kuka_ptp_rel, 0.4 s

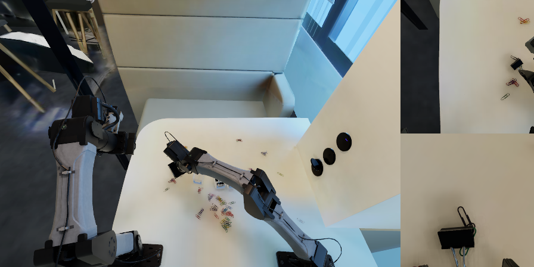R joints 58 148 134 -48 10 17, 350 187 56, 39 30 -87, 62 -79 1, 53. L joints 13 77 98 -84 6 10, 276 357 316, 47 0 -88, 2 -100 1, 92. Camera -87 72 846, 63 2 -78, 5 -100 1

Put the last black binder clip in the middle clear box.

R: PTP_REL {A1 0.23, A2 0.17, A3 0.08, A4 0.03, A5 -0.06, A6 -0.16}
R: GRIP(53.7)
L: GRIP(92.2)
